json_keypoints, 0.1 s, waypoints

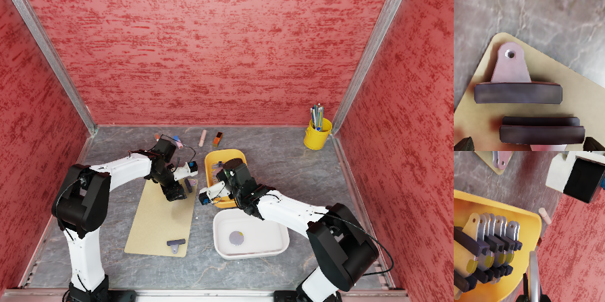R 371 -50 152, 74 38 -55, 39 42 82, 7. L 385 120 35, 16 -28 -95, -90 -43 -2, 78. Camera -128 -62 888, 63 0 -77, 0 -100 0
{"right": {"points": [281.3, -95.5, 218.2, 365.5, -55.8, 141.3, 375.9, -44.5, 163.1]}, "left": {"points": [366.7, 154.2, 148.0, 341.1, 99.0, 33.6, 429.6, 141.1, 35.4]}}

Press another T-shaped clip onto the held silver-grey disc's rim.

{"right": {"points": [280.9, -94.6, 218.3, 366.8, -54.4, 144.0, 374.6, -45.9, 160.4]}, "left": {"points": [362.8, 152.4, 135.6, 333.7, 97.6, 21.6, 423.2, 139.3, 21.5]}}
